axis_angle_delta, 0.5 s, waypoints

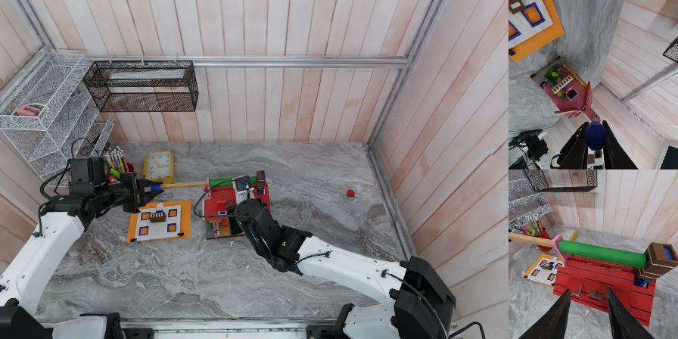R 294 -22 229, 84 38 -40, 37 -92 -9, 46. L 337 200 243, 58 -62 -53, 71 5 71, 20. Camera -124 -62 877, 64 -1 -77, -1 -100 0

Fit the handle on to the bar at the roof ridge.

right position: 0.0 0.0 0.0; gripper: 4.6
left position: 0.3 -1.2 -0.1; rotation: -0.53 -0.26 -0.81 0.6; gripper: 1.7
